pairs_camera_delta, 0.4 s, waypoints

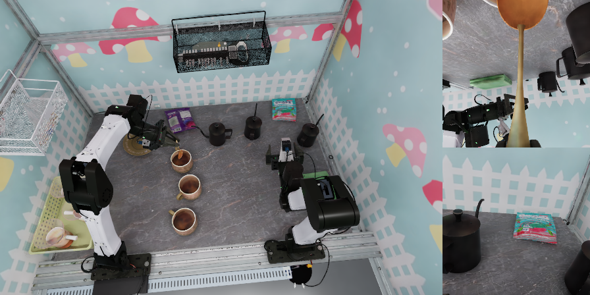R 242 -4 944, 3 -78 63, 99 -8 -14, 94. L -170 -19 894, 76 32 56, 5 -89 45, 16. Camera 933, -2 -55 -84

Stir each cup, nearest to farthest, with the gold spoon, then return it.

R: position x=+0 y=+0 z=+0 | L: position x=-1 y=-4 z=-13 rotation rx=+1.1 ry=+0.7 rz=+0.0 grip=-16
